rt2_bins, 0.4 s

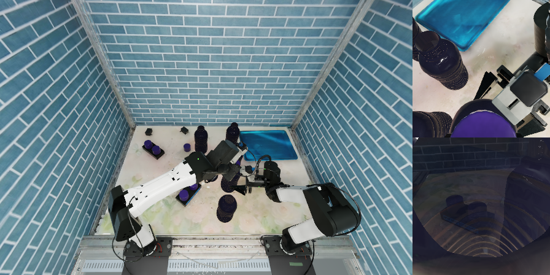R 256 -73 130, 14 98 -17, 99 -14 0, 74. L 254 -58 267, 46 -55 -70, -78 -63 -1, 46. Camera -115 70 882, 65 -2 -76, -1 -100 2

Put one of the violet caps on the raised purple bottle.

0 128 128 128 128 128 128 163 128 128 128 128 128 128 255
